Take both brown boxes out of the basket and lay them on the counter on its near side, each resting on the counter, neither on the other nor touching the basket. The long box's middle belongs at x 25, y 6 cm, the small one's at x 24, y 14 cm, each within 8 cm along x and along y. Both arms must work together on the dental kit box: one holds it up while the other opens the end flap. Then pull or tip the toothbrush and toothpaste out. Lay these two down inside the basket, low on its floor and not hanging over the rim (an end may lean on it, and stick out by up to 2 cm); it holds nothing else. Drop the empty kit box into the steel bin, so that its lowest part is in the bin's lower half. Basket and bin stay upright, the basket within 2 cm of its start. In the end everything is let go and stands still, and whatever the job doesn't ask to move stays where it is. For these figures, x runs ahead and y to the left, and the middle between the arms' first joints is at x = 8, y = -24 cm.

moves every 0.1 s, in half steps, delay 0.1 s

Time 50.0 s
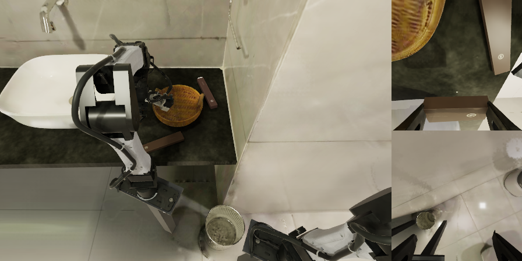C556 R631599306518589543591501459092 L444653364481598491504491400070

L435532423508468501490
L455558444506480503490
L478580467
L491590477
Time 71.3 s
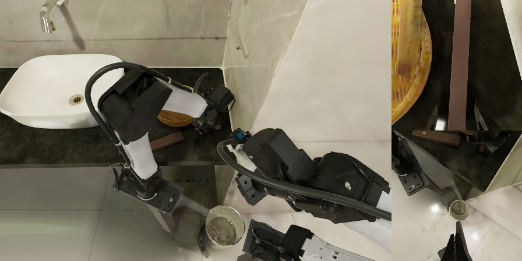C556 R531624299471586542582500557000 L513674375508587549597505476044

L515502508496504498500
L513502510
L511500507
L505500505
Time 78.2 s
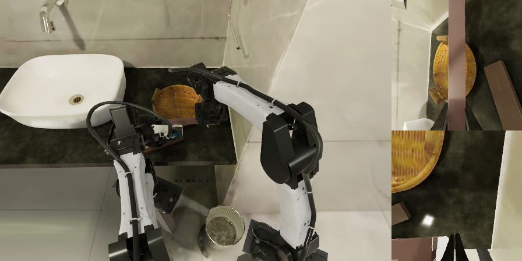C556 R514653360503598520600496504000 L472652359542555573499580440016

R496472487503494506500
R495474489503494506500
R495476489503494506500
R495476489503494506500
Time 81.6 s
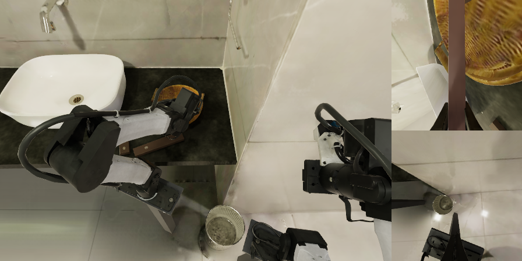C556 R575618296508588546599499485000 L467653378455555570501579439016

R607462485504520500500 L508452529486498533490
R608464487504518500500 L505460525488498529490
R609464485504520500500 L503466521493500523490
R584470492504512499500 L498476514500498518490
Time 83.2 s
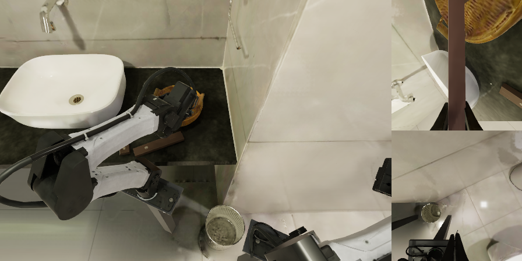C556 R602611291520588544591500459000 L458643366451555567493575434016

L482508486506492503490
L489504495503494504490
L488506497501494506490
L488506497501494506490
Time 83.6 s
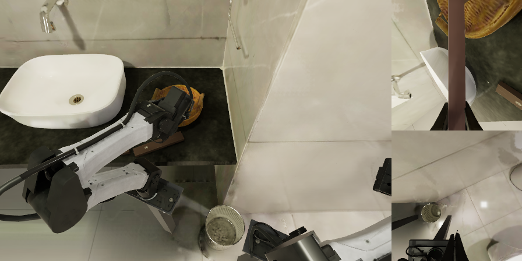C556 R602611291520588544591500459000 L457643364451555568495576435016

L488506497501494506490
L488504497501494506490
L492502497503496504490
L494500499
hold
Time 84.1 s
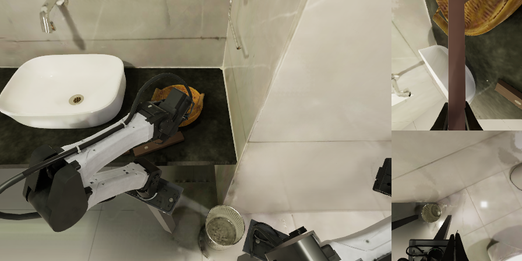C556 R602611291520588544591500459000 L456644364449553567494576435016

hold
hold
hold
hold
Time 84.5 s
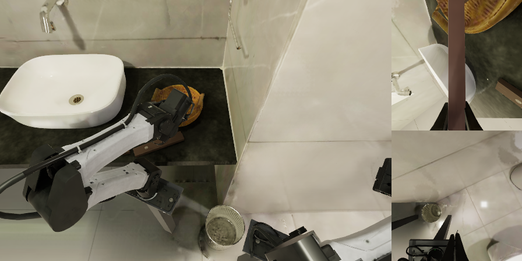C556 R602611291520588544591500459000 L455644364448553567494576436016

hold
hold
hold
L510502515496502501490
L520502533496504501490
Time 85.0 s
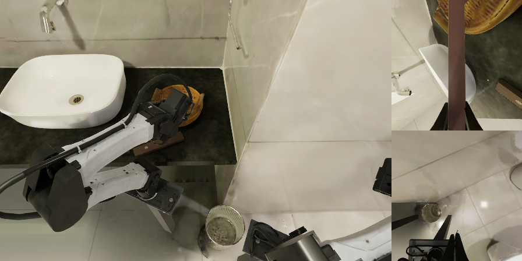C556 R602611291520588544591500459000 L456643365448552568495577437016

L532504552492506503490
L540500563490508503490
L545494574490510501490
L547494576490512499490
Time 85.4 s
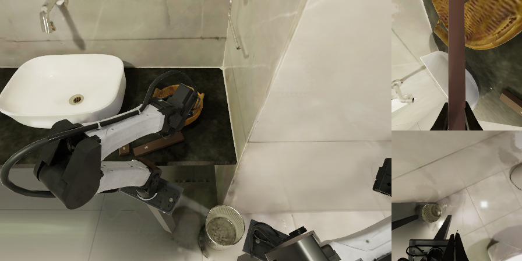C556 R602611291520588544591500459000 L461647373448554566491574433016

L545486572486508500490
L544484566482506502490
L541474556477498503490
L535468547473494505490
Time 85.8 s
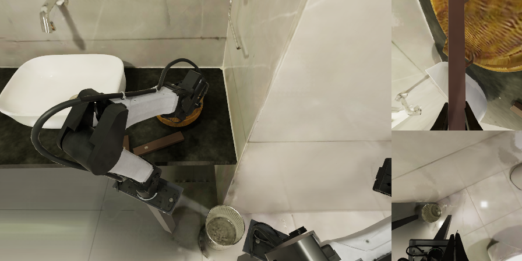C556 R602611290520588544591500459000 L468645383447559561486565425016

L535464547473488505490
L537466545473486503490
L537466545476484499490
L537466545478482499490
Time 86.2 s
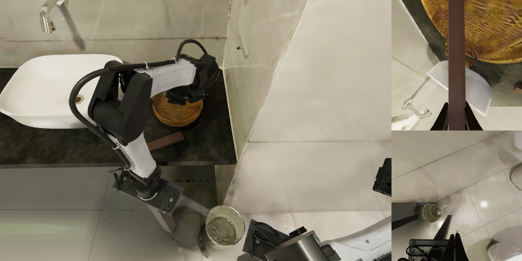C556 R602611291520588544591500459000 L472640389438564545484546413016

L537468543478482499490
L535472541478482499490
L525484529489486495490
L514494518499490492490
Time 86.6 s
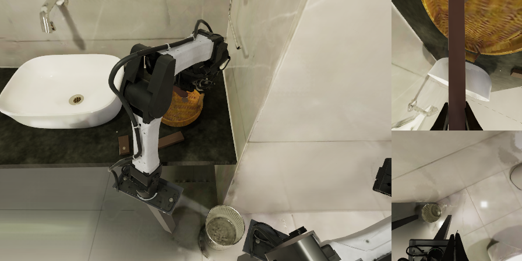C556 R602611291520588544591500459000 L477635394432566533488534407016

L503498506501492492490
L500498504499494494490
L500498504499494494490
L500498504499496496490
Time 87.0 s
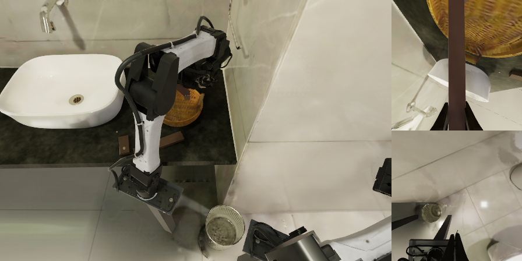C556 R602611291520588544591500459000 L478634395433567531491534406016

hold
hold
hold
hold
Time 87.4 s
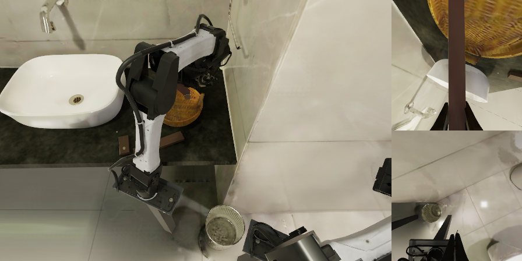C556 R602611290520588544591500459000 L478634395433568530493534406016

hold
hold
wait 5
L500500500500500500508
hold
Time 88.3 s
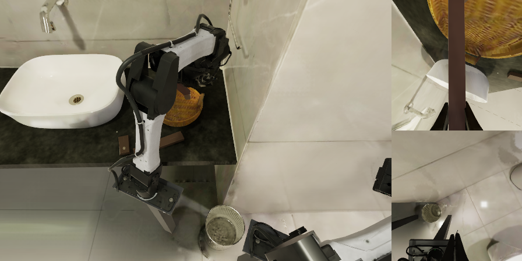C556 R602611290520588544591500459000 L478634395433568530493534406017

hold
hold
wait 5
L500500500500500500514
hold
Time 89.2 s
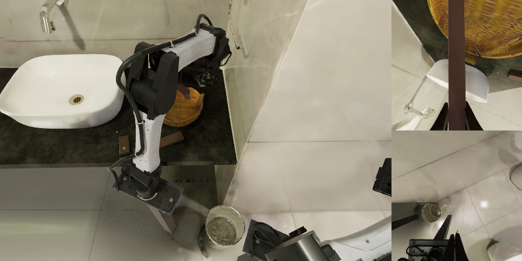C556 R602611290520588544591500459000 L478634395433568530493534406020

L500500500500500500496
L500500500500500500489
L500500500500500500495
hold
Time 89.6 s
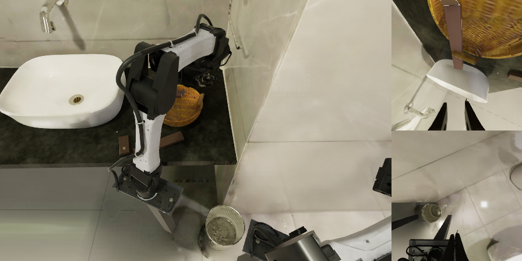C556 R602611290520588544591500459000 L478634395434568530493534406019

hold
hold
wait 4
L487510504498502484531
L476520511496506469530
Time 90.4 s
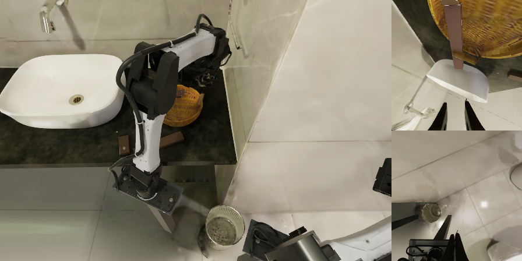C556 R602611290520588544591500459000 L478635396434569530494535406036

L458534511491514446514
L449538506484522432500
L451542502482532421500
L464552502480538417500
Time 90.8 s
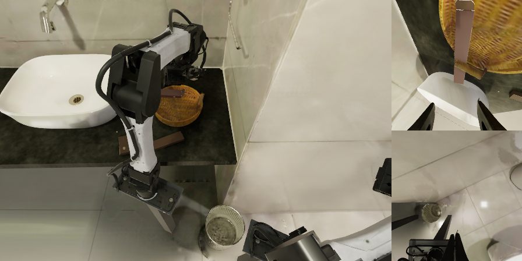C556 R602611290520588544591500459000 L468640401455584531506537407050

L480560502481544413500
L489560507485546407500
L505558511491544410500
L516566516494542415500
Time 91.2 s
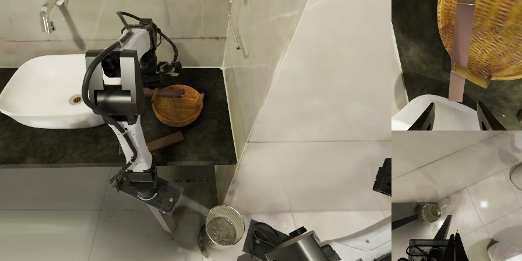C556 R602611290520588544591500459000 L454649404500597525513525404050

L542566517497536439500
L554552523505528460500
L550524516509520477500
L540514501504516484500
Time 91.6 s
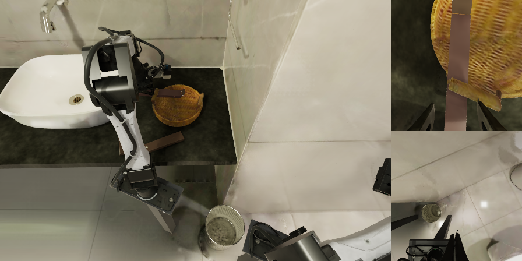C556 R602611290520588544591500459000 L454659408523595523510521403050

L533512490501512488500
L528512489501512490500
L526512489499510492500
L525510491499510494500
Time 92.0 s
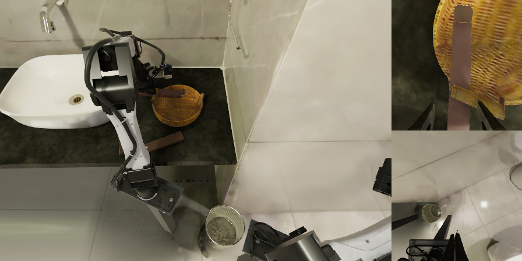C556 R602611290520588544591500459000 L456659408527594523509522403050

L519508492501508494500
L513506496500506496500
L506502497
hold
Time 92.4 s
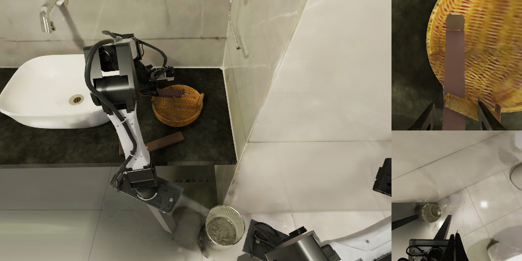C556 R602611290520588544591500459000 L459661407530593522505521402050

hold
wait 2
L505512505
L513524510
L517534508
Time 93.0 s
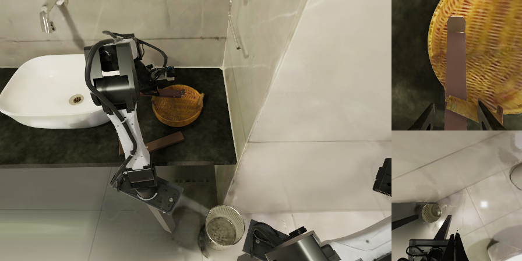C556 R602611290520588544591500459000 L460661408530592523504523403050

L515542506496500500500
L511540505494498499500
L507536507494496501500
L503524504496494501500
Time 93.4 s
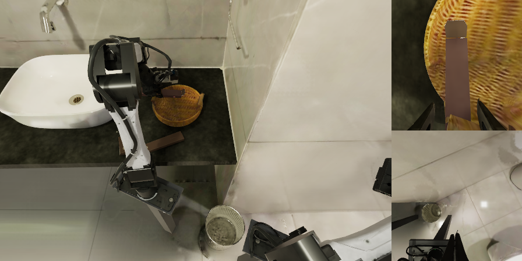C556 R602611290520588544591500459000 L463666410531592523501524403050

L498516500496494501500
L494510497496494501500
L494508497496494501500
L494508497496494501500
L494508499496494501500
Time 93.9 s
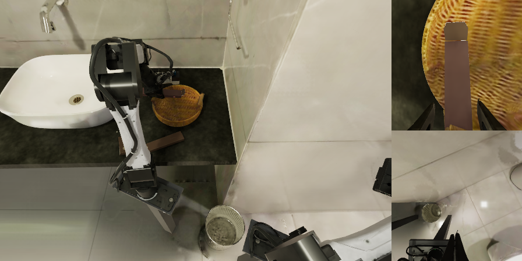C556 R602611290520588544591500459000 L463667411531592523502524403050

L494508497496494501500
L494506499
L496504500
hold
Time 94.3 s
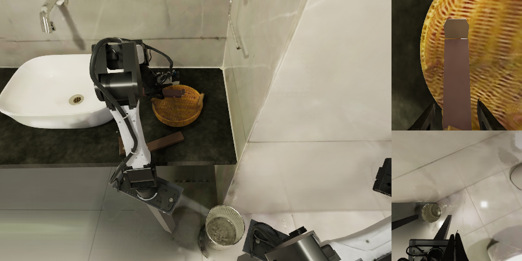C556 R602611290520588544591500459000 L463668410530593522503522403050

hold
hold
hold
L500498500500500500466
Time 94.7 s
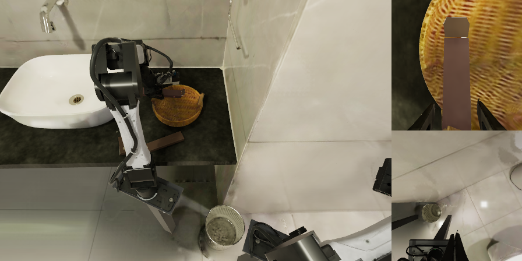C556 R602611290520588544591500459000 L463668410530593522504522403050

L500498500500500500466
L500500500500500500484
L500498500500500500485
L500500500500500500485
hold
L506494501500500486490
L514490502499500474490
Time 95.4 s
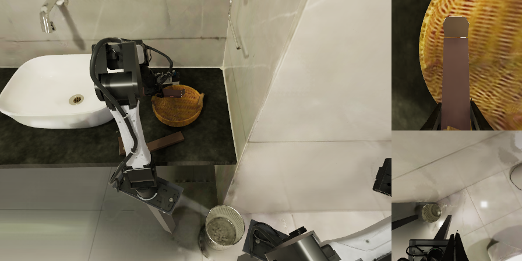C556 R602611290520588544591500459000 L463668410530593522504522403032

L535486506498502466490
L545480510497502461490
L566478516494502465490
L580474520494502467490
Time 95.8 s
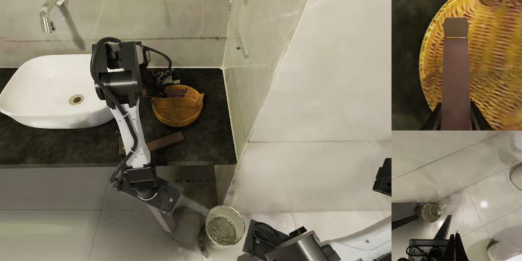C556 R602611290520588544591500459000 L468669410544588519507517402032

L586472521493500473490
L590468521493500475490
L556454523489492493490
L523442525487486510490
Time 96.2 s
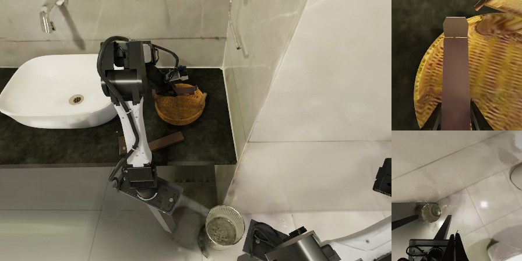C556 R602611290520588544591500459000 L480667411551585512508509401032

L495444511489474521490
L476456495491466527490
L465470457489456525490
L462466433491448523490
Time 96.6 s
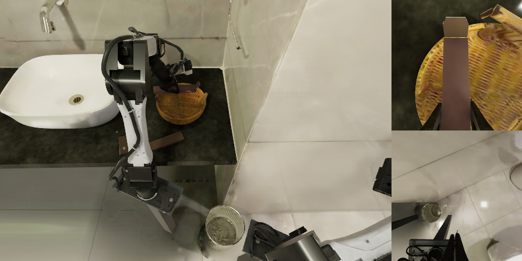C556 R602611290520588544591500459000 L478664409540591509521500402032

L462468417491444521490
L465472421493444521490
L473476438491452521490
L481476457491458525490
